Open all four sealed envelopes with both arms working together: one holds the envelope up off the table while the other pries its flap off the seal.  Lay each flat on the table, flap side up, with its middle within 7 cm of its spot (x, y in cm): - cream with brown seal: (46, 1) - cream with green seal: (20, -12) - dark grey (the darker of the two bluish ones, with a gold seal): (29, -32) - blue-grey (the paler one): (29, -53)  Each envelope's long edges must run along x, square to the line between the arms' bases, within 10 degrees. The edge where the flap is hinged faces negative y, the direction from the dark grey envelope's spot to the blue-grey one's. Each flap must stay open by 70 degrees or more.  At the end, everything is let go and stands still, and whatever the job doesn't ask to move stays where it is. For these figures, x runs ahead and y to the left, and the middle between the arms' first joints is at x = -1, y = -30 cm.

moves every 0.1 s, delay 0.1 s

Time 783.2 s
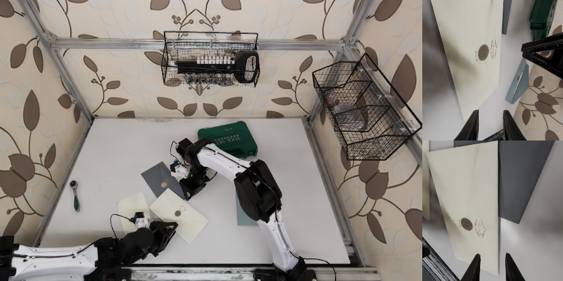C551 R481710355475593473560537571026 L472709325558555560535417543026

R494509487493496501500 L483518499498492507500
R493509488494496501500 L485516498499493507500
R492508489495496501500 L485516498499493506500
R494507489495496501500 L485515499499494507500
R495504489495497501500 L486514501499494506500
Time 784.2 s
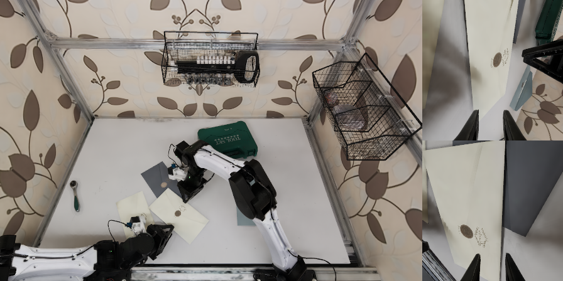C551 R479714354475592469558540571026 L469712324553557563534418546026

R498502491496498501500 L493508500500498504500
R500502493497499500500 L496504501
R502502495 L498503500
R502501497
R503501497
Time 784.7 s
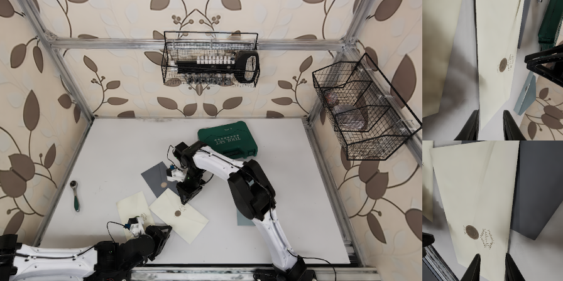C551 R478714352474591467556542571026 L467714324549559564536419547026

R503501498
R502501498
R502501499
R502501499
hold
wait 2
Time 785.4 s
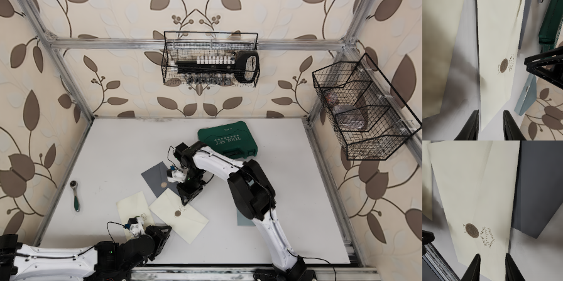C551 R478714351475590466557543571026 L467714324549559564536419547026

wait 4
R497500498500499500500 L502500501
R494499495501498500500 L504502502
R494503496500498500500 L506506504
R495506497499498499500 L508508505500502500500
R497508500 L510507505
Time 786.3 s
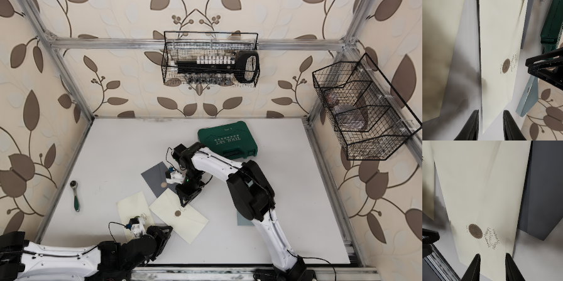C551 R477715350475590465556543571026 L467716324548560564537420547026

R498507502 L508502504500502498500
R497505503 L509497503501502496500
R497505504500500500500 L507498503501502497500
R497506504 L504502503
R497507504 L502503502
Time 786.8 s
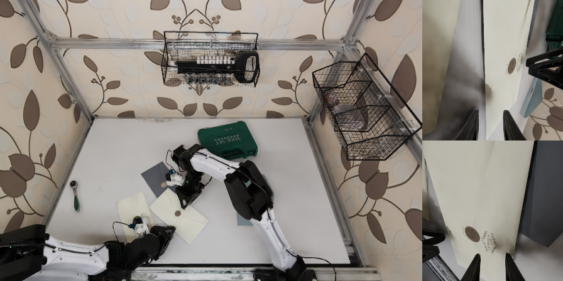C551 R478717349477590463556543571026 L469719325549560563538420547026

R496507505500500500500 L502501502
R496506505 L501502501
R496505505 L500502501
R496505505 L500502501
R496505505 L499502501
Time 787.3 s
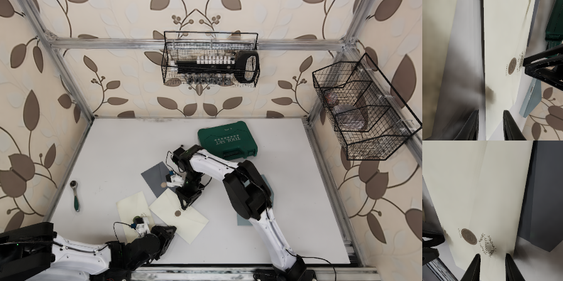C551 R478719349478590462557543570026 L470719326551559563537419546026

R496505505 L499502501
R496505505 L499502500
R496505505 L499502500
R496505505 L499502499
R496505505 L499502499
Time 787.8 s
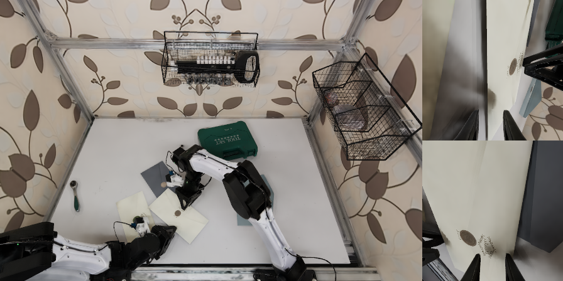C551 R478719349478590462557543570026 L470719326551559563537419546026

R498504504 L499502499
R498504504 L499502499
R498504503 L499502499
R498504504 L504502506
R498504503 L510502513
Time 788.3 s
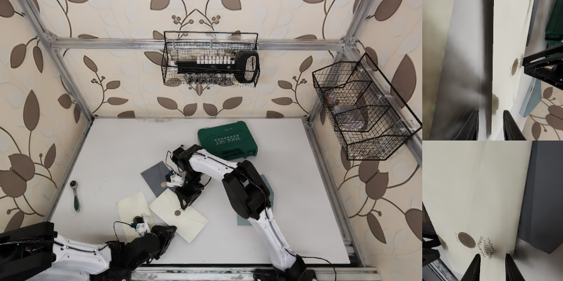C551 R478719349478590462557544570026 L470719326551559563537419546026

R498504503 L513500516
R498504504 L515498515
R498504503 L510500509
R498504503 L509499507
R498504503 L507493504499502501490
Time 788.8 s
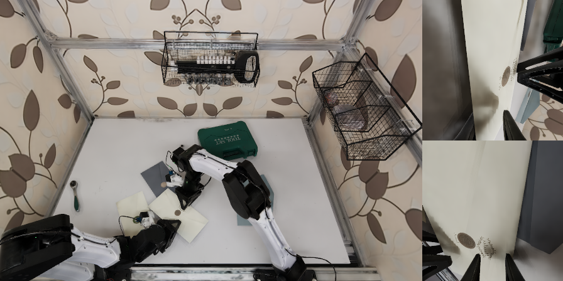C551 R478719349478590462557544570026 L474719332550559563537419546026

R498504503 L505488502499501501490
R505494509503501500500 L505480504500500500487
R511483514505502500500 L508472507501500498492
R516478514507503500500 L511469510502499497487
R519472512509503500500 L511471511501500498490
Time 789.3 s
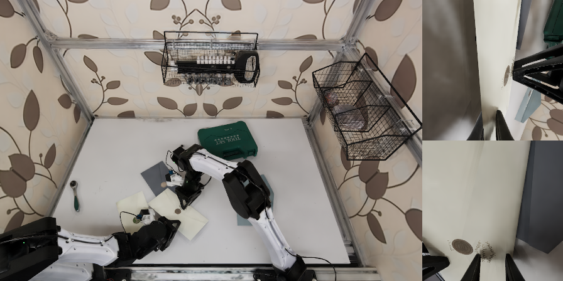C551 R478719350478590462557543570026 L475715332550560562538420547007

R521466505510503501500 L506484507
R520464497510503500500 L500496502498500504500
R517460493510504501520 L500492501499501503500
R513457492511504502520 L499488501498502503500
R509456491511505502511 L495481503497504504499
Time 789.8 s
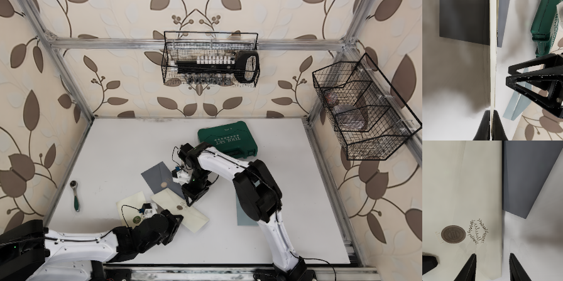C551 R484713351477593470559537571040 L477709335550560562538420547002

R506456490510505501500 L493475505497506504499
R499458492510505501500 L490470507496508504499
R496460493509505500500 L488470507495510505499
R491463496509506500500 L482473508494512506499
R487462499509506501500 L479475507494514507499
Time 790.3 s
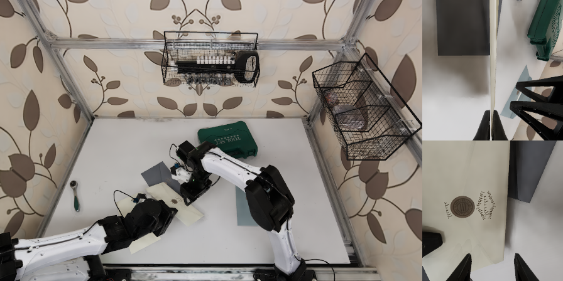C551 R483703348476595480561530573045 L471701339549568555545426550002

R482461503510506502500 L477478506494515507499
R483464505509506502500 L480479503494515506499
R487471504507506501500 L486482500495514505499
R491479503506506499500 L490484499496513503499
R493487502504505498500 L492486500497511503499
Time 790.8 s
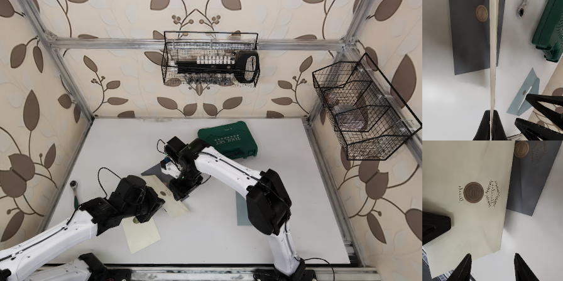C551 R475694349472596490563526574045 L461696343548576544556435551002

R494490502504505498500 L493487502498509502499
R495490502503504498500 L495486503500508501499
R497488502503504499500 L497486503501507500499
R496487502504504500500 L498486504501506500499
R497487501505504500500 L498485506502505500499
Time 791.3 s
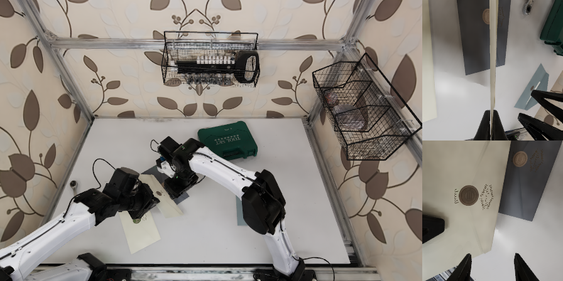C551 R472694350474596494565523573045 L456695343548580535563441550002

R495487502505504500500 L497484507502504499499
R494487503506504501500 L498485507502504499499
R496487504505504501500 L500486506502503499499
R499488503504503501500 L503487505503502498499
R500488503503503501500 L504487504503502498499
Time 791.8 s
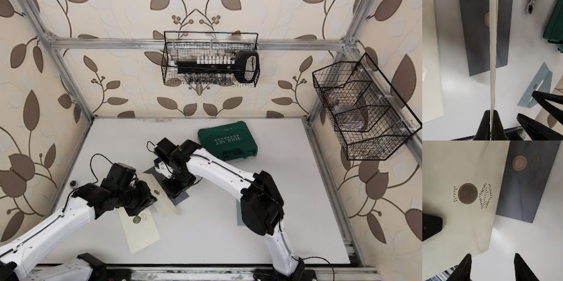C551 R470694350475597497566520572045 L455694344548582532565442549002

R500488503503503501500 L503487505504501498499
R500488502503502501500 L503487505504500498499
R500489501502502501500 L503486506504500498499
R500491500 L503487506504500498499
R501492499 L502490504503500498499
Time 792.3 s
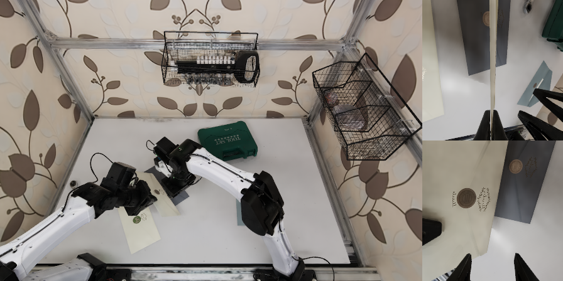C551 R470693351474597499568519571045 L455692345549581533565441548002

R502494499 L501495502
R502495498 L501498501
R501495499 L500499501
R501495499 L500499501
R500495499
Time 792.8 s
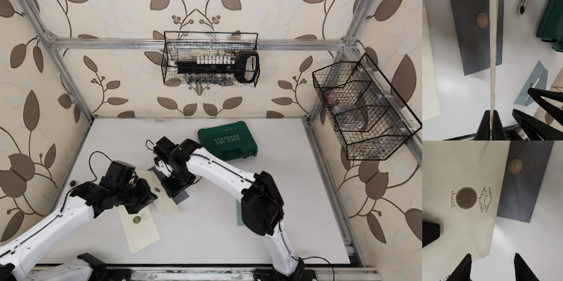C551 R470692351475597499568519571045 L455691345550580533565440547002

R500495500
R500496500
R500497500
hold
hold
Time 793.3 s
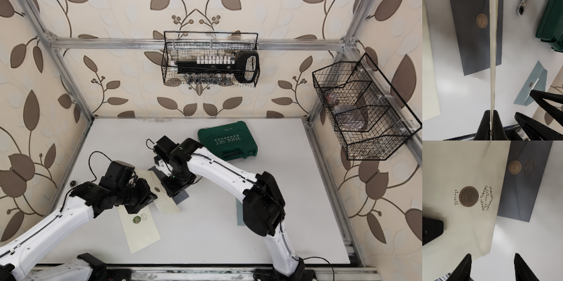C551 R470691351474597500568519571045 L455691345550580534565440547002

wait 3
R495509499502498502500
R490516498504496503500
R486522495503496503500
R483524493503496502500
R485522496502498502500
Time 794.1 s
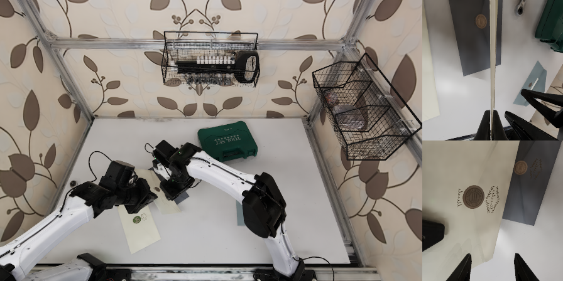C551 R468694349472596500566519573045 L455691345550580534565440547002

R488522498
R494524502
R498526505
R502529508
R505531511
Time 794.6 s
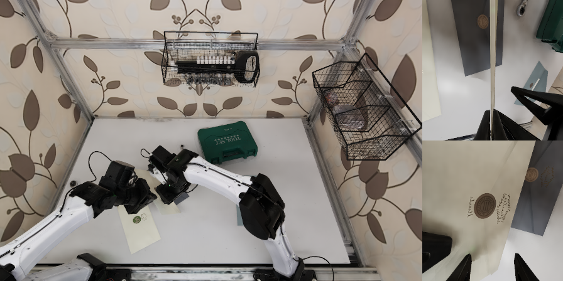C551 R464698348469595502564519575045 L455691345549581533565441547002

R508529515 L503498501
R510526515 L503498501
R513521517498499497500 L502499501
R515519518498499497500
R516518519497499497500 L499502498
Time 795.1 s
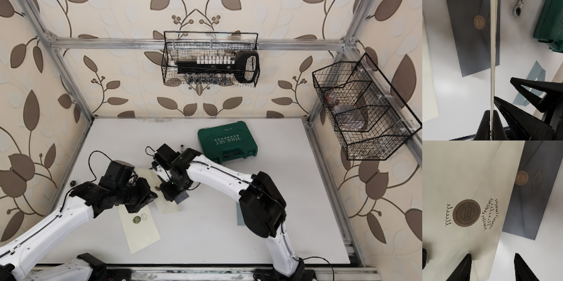C551 R467699353469595504565518574045 L456690346550579535565439546002

R517518519497499497500 L499502497
R515521518496498497500 L499502498
R513524518497498497500 L498502498
R510528515497498497500 L498502498
R508532514497498498500 L498502498
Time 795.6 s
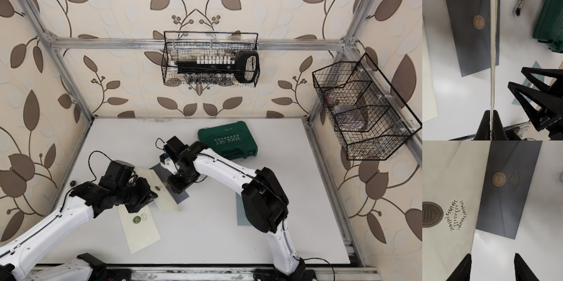C551 R472700360469595505565517574045 L456690346550579535564439546002

R511529514497498498500 L499502498
R515527515496499498500 L499502499
R513525510496499498500
R519514509496499498500
R523503508496498498500
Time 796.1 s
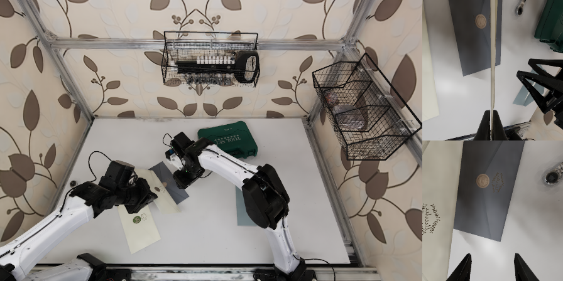C551 R477702366469595505565517574045 L455691345550580534564440547002

R520504505496498498500
R514503502496499498500
R506502500
R503502500
R501503500
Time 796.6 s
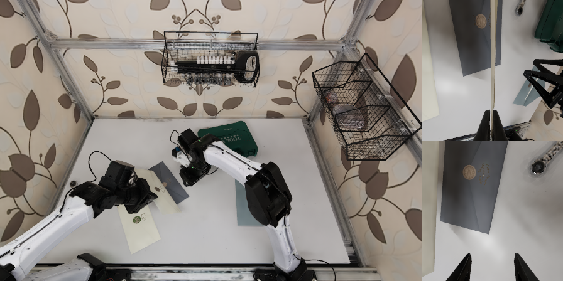C551 R482702368472596503566517573045 L455691345550580534564440547002

R501503500
R501503500
R500503500
R500503500
R500503500
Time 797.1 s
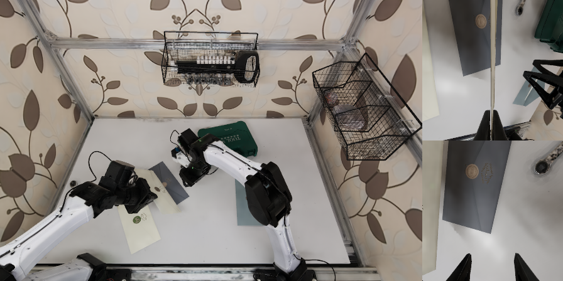C551 R482702367471596502565518574045 L455691345550580534564440547002

R500503501
R500503501
R500503500
R500503500
R501503500
R501503500
R500503500
R500503500
R500503500
R500502500
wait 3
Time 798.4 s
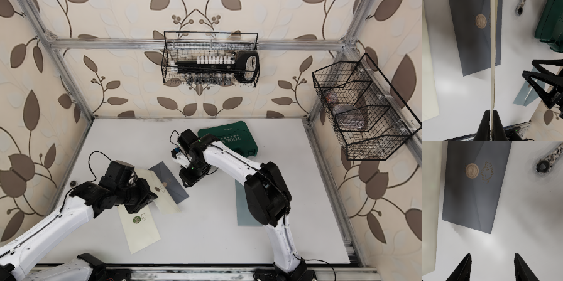C551 R481702367471596501564519574045 L455691345550580534564440547002

R495483491
R490467482
R483463474
R476466466
R480475467
R481483471
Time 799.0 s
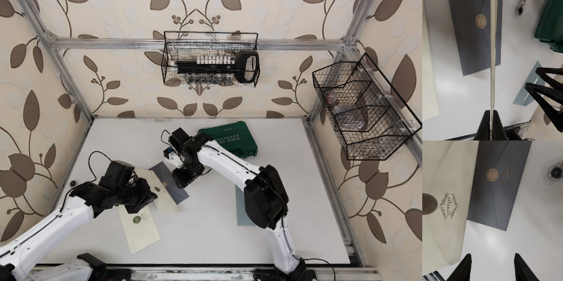C551 R475695360471596500563519575045 L455691345550580534564440547002

R482489477502503500500
R487491484502503501500
R489496486503503501500
R492501489503503501500
R495502492503503501500
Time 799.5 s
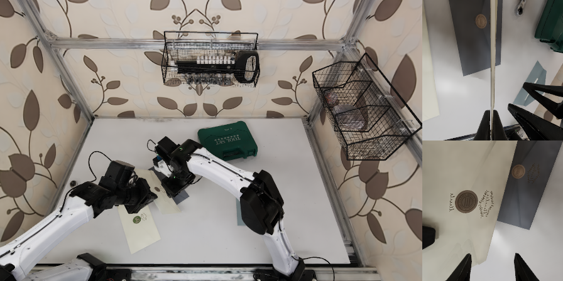C551 R468695352472596499564519575045 L455691345550580534564440547002

R494503492503502501500
R493501494503502502500
R492501495503501502500
R493502494503501502500
R495501495503501501500
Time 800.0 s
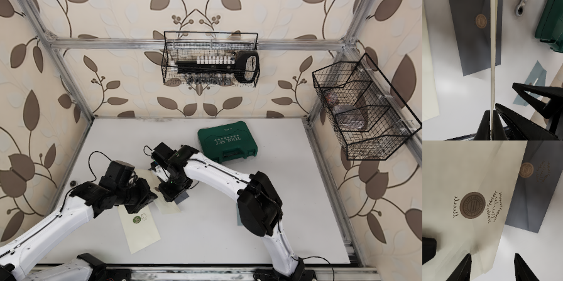C551 R466698350472596499564519574045 L455691345550580534564440547002

R496504495
R496503496
R495506495
R496505495
R497504495 L501498500
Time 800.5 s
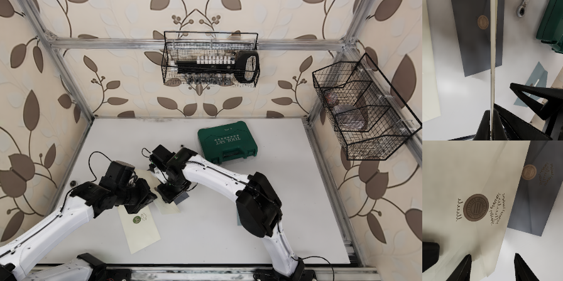C551 R465699349472596500565519574045 L455692345549580534565440548002

R497503495 L501497501
R498503495 L501497501
R498503495 L502497501
R498503495 L502497500
R498501495 L502496501
R498498496 L503495503
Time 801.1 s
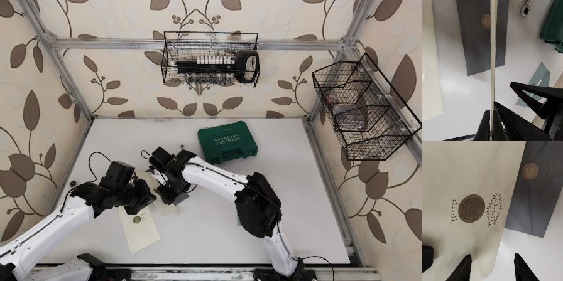C551 R465700349472596501565518574045 L454692344548581533565442549002

R499497497 L504494504503501498499
R499496498 L504494505503501498499
R499496498 L504494505503500498499
R499496498 L504494505503500498499
R499496498 L503494504503500498499
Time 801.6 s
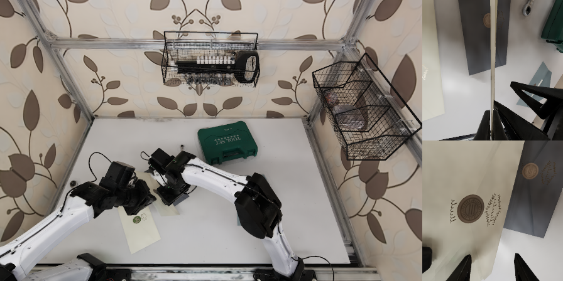C551 R465701349473596502566517574045 L454692344548582532565442549002

R499497498 L503495504503500498499
R499497497 L503495504
R499498497 L502495503
R498498497 L502496503
R498499497 L502496503
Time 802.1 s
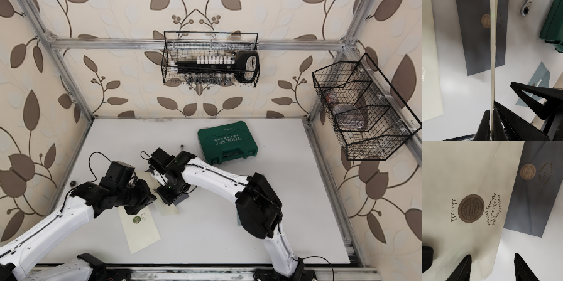C551 R465700349473596503566516574045 L454692345548581533565442548002

R498499497 L502497502
R498500497 L502497502
R498500497 L502497502
R498500497 L502497502
R498501497 L502498502
R498501497 L502498503
R499505499 L501498503
R500509501 L501498503
R501513503 L501498502
R501517505 L501498502
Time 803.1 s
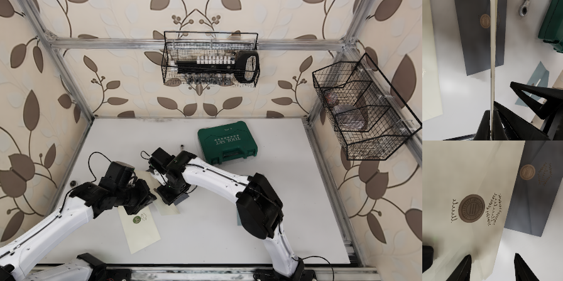C551 R465700349472596504566517574045 L455692345549581533565441548002

R502519507 L501498502
R504521510 L501497502
R508519513 L502497502
R512518517 L502496501
R515515520 L502497501
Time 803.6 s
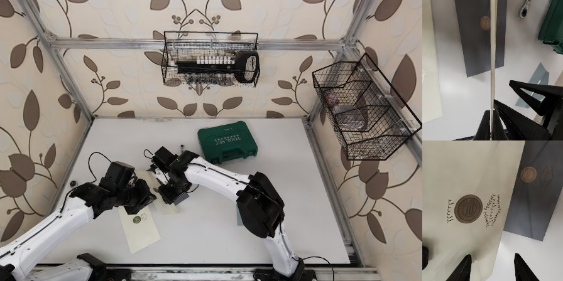C551 R465701350469595502564520574045 L454692345548580535565441547002

R518512521500500497500 L501499499
R520511524500500496500 L500500497
R521511526501500496500 L498503495496501501499
R523514528502501494500 L497504493496501502499
R523518530503502493500 L496505493496500502499
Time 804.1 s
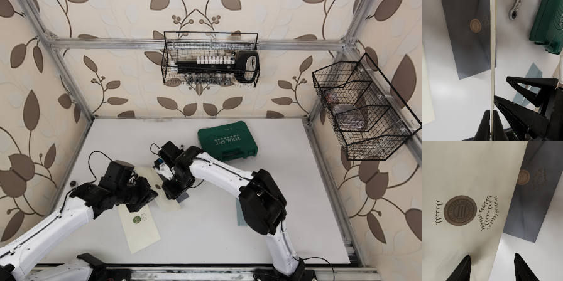C551 R467700353465594498561525575045 L456690347551578537563437545002

R524523533503503493500 L496506493495500503499
R526529535504504492500 L495507492495500503499
R531531539504505490500 L495508492495500503499
R537532542505506489500 L495509492495500503499
R536533541506507488500 L495510491495500503499
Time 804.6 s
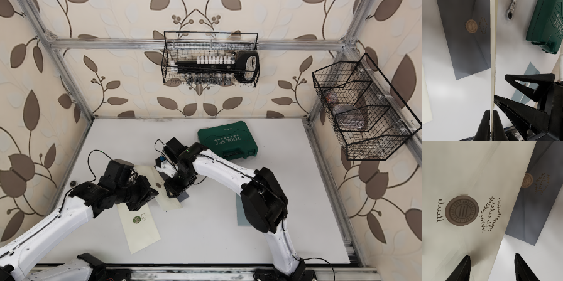C551 R468699354460591493556531577046 L456689348552577538563436544002

R545522543506508487500 L495510491495500503499
R552511544506508486500 L496509493496500503499
R540506531504505489500 L495507498498499503499
R527505520504503491500 L496505502500499503499
R517504516504502493500 L497503503
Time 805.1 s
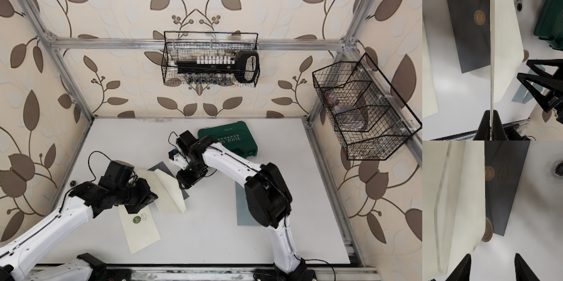C551 R479702364466594497563525574046 L456690345551579533564439547002

R513503515505502494500 L497503503
R513503515505502494500 L498502503
R513503516505502494500 L498502503
R511503514504502495500 L499502502
R508503511503502496500 L499501502
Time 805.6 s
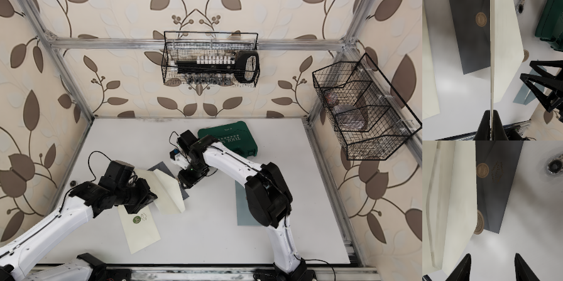C551 R480701365468595499563522575046 L455691345550580533565440547002

R506505507501501497500
R505506504
R502505502
R500505500
R499504499
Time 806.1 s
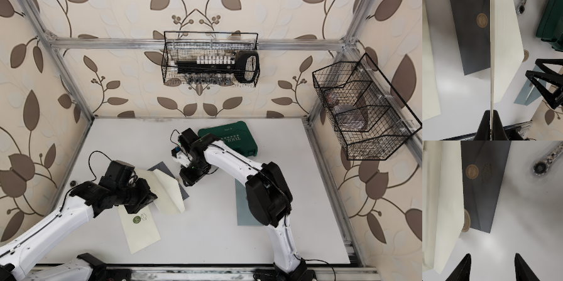C551 R482702367471596502564518575046 L455691345550580533565440547002

R499501499
hold
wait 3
L495501504500502499499
L490501508500504500499
L482501514500507500499
